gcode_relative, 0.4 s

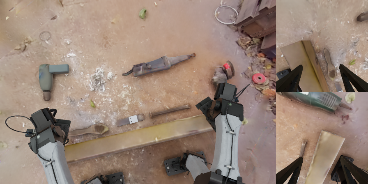R 179 -339 145, 5 -19 -98, -94 -33 1, 92. L 238 324 147, 12 27 -96, 94 -33 3, 91. Camera 99 10 949, 31 -7 -95, -23 -97 0

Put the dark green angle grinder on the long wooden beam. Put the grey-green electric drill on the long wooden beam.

T1 G91 G1 X14.1 Y-29.1 Z0.5 A0.8 B-2.0 C11.0 S92.2
T2 G91 G1 X49.7 Y14.6 Z-3.3 A0.0 B-2.8 C-11.1 S92.0
